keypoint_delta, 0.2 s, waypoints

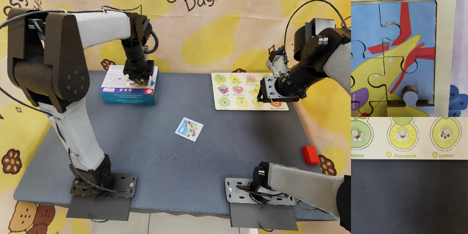R 285 400 327, 0 94 33, 100 0 1, 46. L -135 462 466, 0 99 12, 100 1 -6, 28. Camera 558, -1 84 54, 100 1 0

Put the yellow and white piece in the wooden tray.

R500500500496500500505499500 L500500500512501500486501500
